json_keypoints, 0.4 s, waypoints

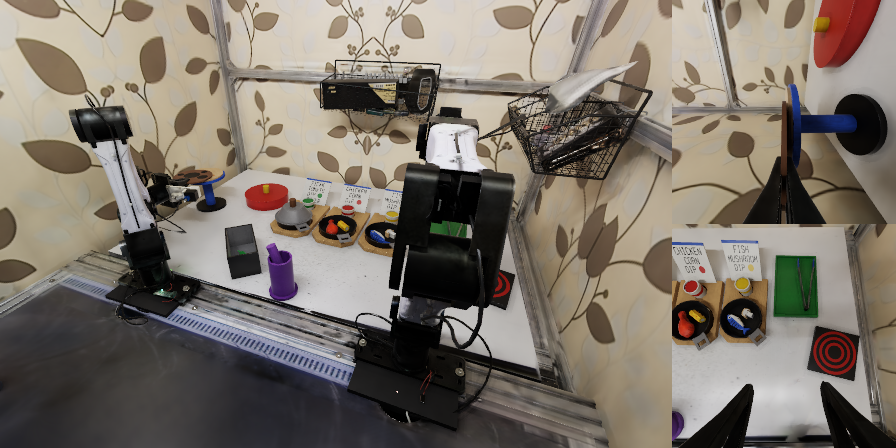R 251 -297 201, 56 0 -83, 0 -100 0, 68. L 312 475 131, 100 -4 -3, -3 0 -100, 4. Camera -390 -300 533, 80 29 -52, 34 -94 0
{"right": {"points": [183.1, -296.3, 300.1, 251.0, -252.8, 200.9, 250.6, -340.8, 201.0]}, "left": {"points": [192.6, 479.6, 134.7, 312.0, 475.1, 118.9, 312.8, 475.1, 142.8]}}

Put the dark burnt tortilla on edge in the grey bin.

{"right": {"points": [183.0, -296.3, 299.9, 250.8, -252.6, 200.7, 250.4, -340.9, 200.8]}, "left": {"points": [187.2, 469.2, 180.5, 306.8, 468.3, 167.2, 307.4, 468.4, 187.2]}}
